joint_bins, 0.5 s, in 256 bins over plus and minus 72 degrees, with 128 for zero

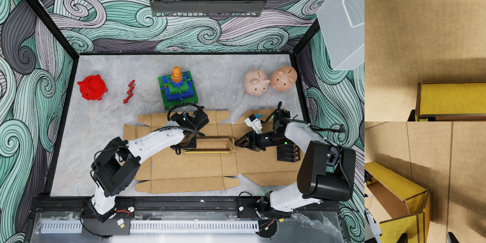R joints -11 102 49 -50 -47 -16, 251 -230 45, 1 75 -67, -2 -67 -75, 35. L joints -49 120 87 -58 0 -50, 251 1 33, -1 -1 -100, 0 -100 1, 8. Camera 39 10 893, 35 0 -94, 0 -100 0

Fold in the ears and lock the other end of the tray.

142 118 122 144 129 148 93 128 128 128 128 128 128 0
